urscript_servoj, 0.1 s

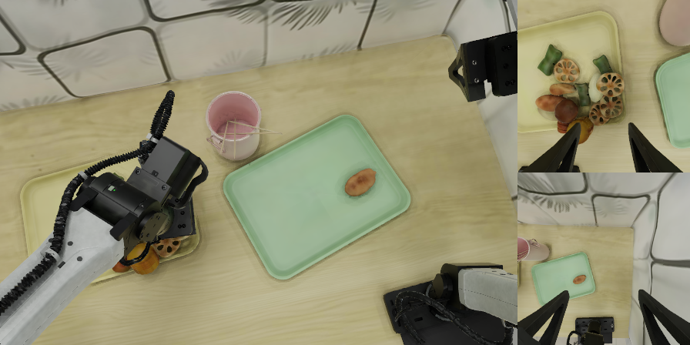R joints -14 78 99 -83 -5 -12, 282 -371 305, 48 -2 -88, -1 -100 2, 94. L joints -45 94 69 -57 -8 -38, 243 111 91, 20 0 -98, -12 -99 -3, 62. Camera 57 -3 797, 30 -8 -95, -25 -97 0
servoj([-0.2393, 1.3608, 1.7260, -1.4447, -0.0951, -0.2027]) # right
rq_move(0) # right
servoj([-0.7882, 1.6478, 1.2064, -0.9931, -0.1466, -0.6582]) # left
rq_move(86) # left

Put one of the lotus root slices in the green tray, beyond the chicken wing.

servoj([-0.7558, 1.6239, 1.1854, -0.9077, -0.1341, -0.4819]) # left
